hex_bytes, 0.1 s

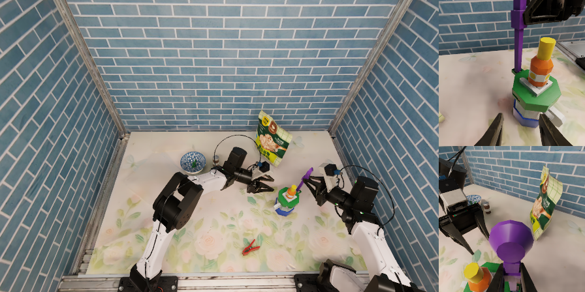R 332 713 425, -60 29 75, 79 3 62, 16. L 215 791 449, 95 28 -17, -17 -2 -99, 42. Camera 916, 1 77 63, 100 -1 0

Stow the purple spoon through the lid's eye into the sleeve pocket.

7DB802808800800800FB68008008008008008008CD
